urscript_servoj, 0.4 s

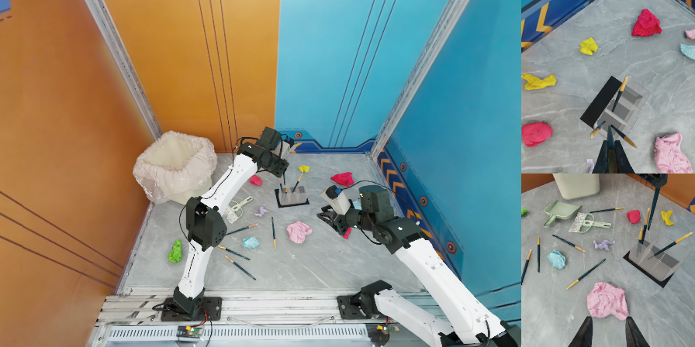R joints 18 53 52 -40 -26 -19, 240 -146 229, 51 62 -59, 77 -64 -1, 29. L joints -33 124 130 -57 13 8, 446 -29 226, 39 -51 -77, -73 -68 8, 7. Camera -121 64 867, 65 0 -76, -1 -100 -1
servoj([0.3188, 0.9240, 0.9125, -0.7020, -0.4458, -0.3402]) # right
rq_move(174) # right
servoj([-0.5771, 2.1700, 2.2765, -1.0030, 0.2218, 0.1474]) # left
rq_move(237) # left

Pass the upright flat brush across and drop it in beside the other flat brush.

servoj([-0.5848, 2.1589, 2.1428, -0.9028, 0.2146, 0.1435]) # left
rq_move(255) # left
